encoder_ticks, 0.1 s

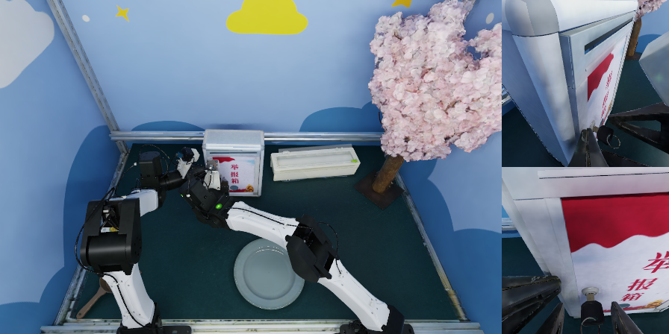R joints 59 148 130 -22 55 34, 447 156 146, 93 -5 -36, -6 -100 -2, 45. L joints 4 108 61 23 60 22, 464 188 175, 50 -84 -21, -86 -51 -2, 0. Camera -125 56 895, 64 -2 -76, -1 -100 1
2715,3728,3527,1803,2677,2440,45,2098,3276,2741,2309,2736,2302,0

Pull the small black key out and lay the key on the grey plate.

2703,3743,3540,1805,2656,2420,45,2089,3301,2761,2317,2722,2288,0
